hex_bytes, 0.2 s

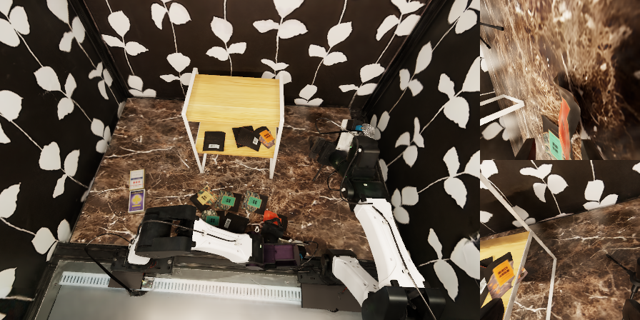R 274 632 450, -17 42 89, 93 37 1, 94. L 128 835 241, 33 64 69, -25 77 -59, 34. Camera 890, 1 85 52, 100 -1 0

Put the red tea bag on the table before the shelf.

8008008008008008000008037F97FB7FC7F6804A19
